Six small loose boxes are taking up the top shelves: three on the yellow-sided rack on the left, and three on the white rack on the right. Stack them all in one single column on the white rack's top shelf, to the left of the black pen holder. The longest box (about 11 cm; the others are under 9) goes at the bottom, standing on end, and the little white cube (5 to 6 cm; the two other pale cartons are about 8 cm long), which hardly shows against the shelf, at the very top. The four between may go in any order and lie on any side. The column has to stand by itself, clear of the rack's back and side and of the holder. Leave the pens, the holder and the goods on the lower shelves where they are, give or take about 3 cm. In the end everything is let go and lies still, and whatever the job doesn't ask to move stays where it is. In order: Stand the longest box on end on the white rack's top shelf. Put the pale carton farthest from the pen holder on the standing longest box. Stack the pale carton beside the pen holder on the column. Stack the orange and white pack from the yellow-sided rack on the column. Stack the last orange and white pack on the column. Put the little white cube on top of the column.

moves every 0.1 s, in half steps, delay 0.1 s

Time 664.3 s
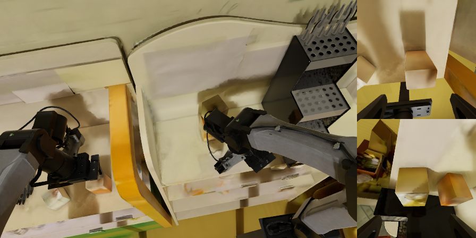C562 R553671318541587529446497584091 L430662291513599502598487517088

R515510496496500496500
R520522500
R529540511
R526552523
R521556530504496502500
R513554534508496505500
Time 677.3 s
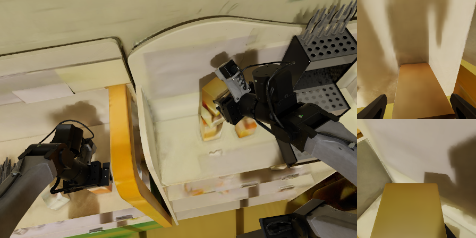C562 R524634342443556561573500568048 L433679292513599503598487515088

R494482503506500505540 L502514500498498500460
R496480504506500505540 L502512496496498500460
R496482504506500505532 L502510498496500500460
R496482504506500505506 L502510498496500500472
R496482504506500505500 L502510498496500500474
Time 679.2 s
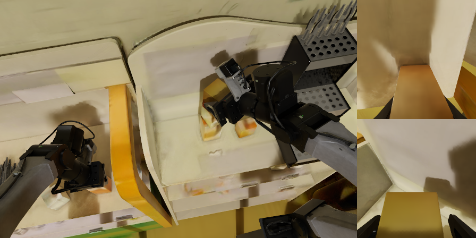C562 R523632342443554562573500568091 L432680292512599503598487515052

R498492502 L502510498
R498494502 L502510498
R498494502 L502510498
R498494502 L502510498
R500494502 L502510498
R500494502 L502510498
R500496502 L502510498
R500496502 L502510498
R507486493 L500494498
R514474485 L498476496
R527458473 L492444495500500500490
R538450460 L488412499504502500490
R549454451494500495500 L481376508520504502490
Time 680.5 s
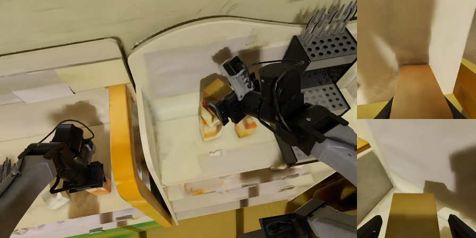C562 R525626341441550564573499568091 L432676291512599502598488516051

R558466446490500495500 L475358509530506505490
R566490445492504497500 L477346508537510508490
R570512443494506499500 L483342510541512508490
R577534442500510504500 L496342520545514509490
R582560444500514504500 L507342529549516509490
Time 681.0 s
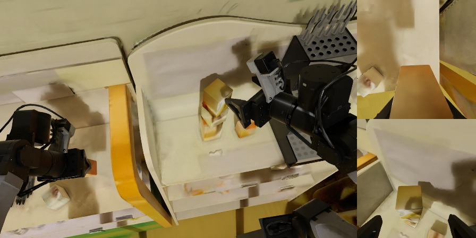C562 R539613331443540572578498562091 L429645296510595530599487509051

R574572452500514504500 L526350539555518510490
R562562462501512506500 L543354547559522510490
R545552471501508506500 L566364557563522509490
R536544480501506506500 L577364573568520505490
R522534484501504506500 L595372587574516500490
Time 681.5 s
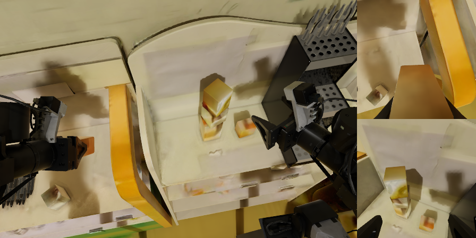C562 R553619322451530582585498552091 L440622301514583554599491488051

R515532492500502504500 L608372598579514494490
R504528496 L626378604582512487490
R500526502494498501500 L633386607580508482490
R496526504494496501500 L641404610577506478490
R496526504492496499500 L647418608571506475490
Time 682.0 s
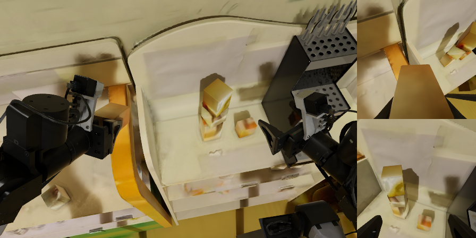C562 R555619320452527584587498550091 L463610312528561575595497467051

R498526504492498499500 L650420604569506471490
R498526504492498499500 L652412599572508467490
R498526504492498499500 L651410593572508465490
R498526504492498499500 L648412586570510463490
R498526504492498499500 L637418577566508465490
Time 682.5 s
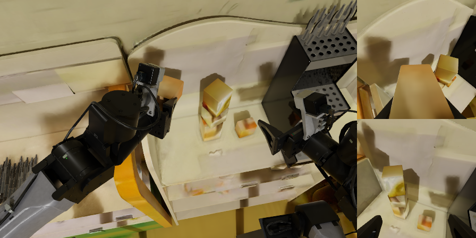C562 R555620320452527583586498550091 L494609327542536584590499456051

R498526504492498499500 L624424567562508464490
R500524504494498499500 L603434555556506466490
R500518504 L587440548550506467490
R500510502 L564448537543504470490
R498506502 L549456527537502474490
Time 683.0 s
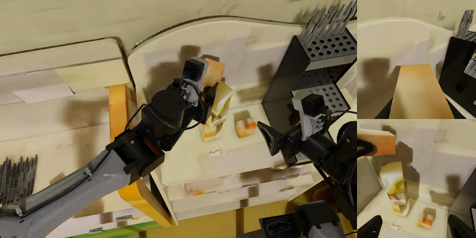C562 R555622321452529583586499551091 L516611338551514585586500449051

R498506502 L531456515533502477490
R498506502 L519462508528500479490
R500504502 L512464503524500482490
R500504502 L510466503520500486490
R498504502 L508468503517500488490
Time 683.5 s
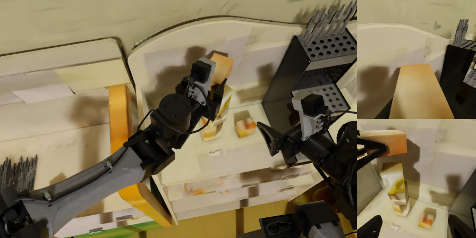C562 R555622320451529582586499551091 L521611341552503585585500448051

R500504502 L508470503515500490490
R500504502 L508472501515500490490
R500504502 L508474501513500491490
R500504502 L508476501513500491490
R500504502 L508476501513500491490
R500504502 L508476503513500491490
R500504502 L508476501513500491490
R500504502 L508474501513500491490
L508474503513500491490
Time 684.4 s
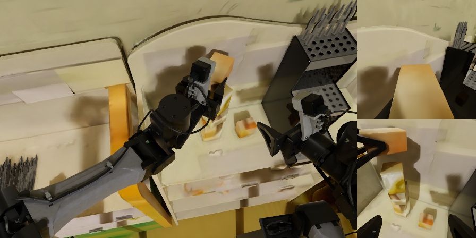C562 R555622321451529582586500551091 L521611341552502585585499448051

L508476503513500491490
L508476501513500491490
L508476501513500491490
L508476501513500491490
L508474503513500491490
L508474503513500491490
L506476503513500491490
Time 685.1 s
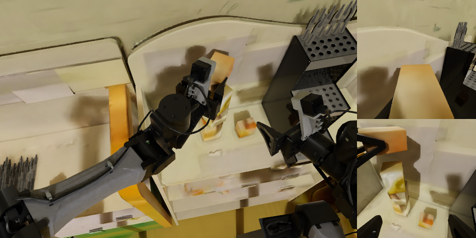C562 R555623321451529582586500551091 L521611341553502585585500447051

L506476501513500491490
L506474501513500491490
L506476501511500491490
L506478501511500491490
L506478501511500491490
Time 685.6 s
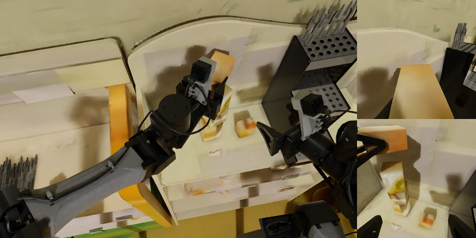C562 R555623321451529582586500551091 L521610341553501585585500447051

L506478501511500491490
R498516502494502497500 L506490501509500493490
R498532504490504495500 L506500501509500495490
R499560506485508490500 L506516497504500498490
R501580508479512488500 L508524497500498502490
R503602510473518485500 L506524497
R506614515470524483500 L504524500
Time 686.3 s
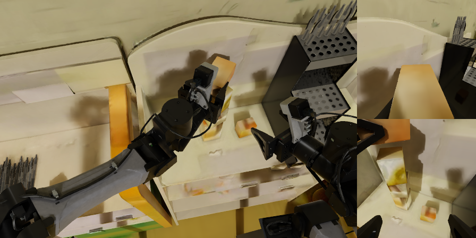C562 R553633321452539579585500552091 L522614340553503584584501447051

R510626517466528482500 L500524504504496496490
R516628520466534482500 L499516506507496495490
R525616527469536485500 L497502506509496493490
R531600531473534487500 L498496504509498493490
R536574542483530492500 L498494504507498493490
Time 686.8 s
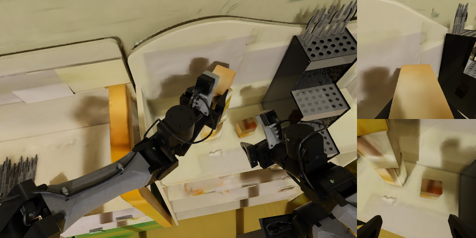C562 R553661322467565569590500543091 L522621340553505584584501446051

R535554550490524495500 L500494504507498495490
R527538549498518498500 L499492506507498495490
R513522544504510500500 L499494506507498495490
R503514532504504500500 L499494506507496495490
R501510524 L500492504505498494490
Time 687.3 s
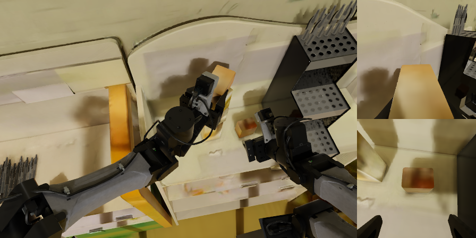C562 R558675330479574564595499532091 L523621340554503584584501446050

R500502516 L498492504504498496490
R499498508 L498492504504498496490
R500498504 L498492504504498496490
L498492504504498496490
L498492504504498496490
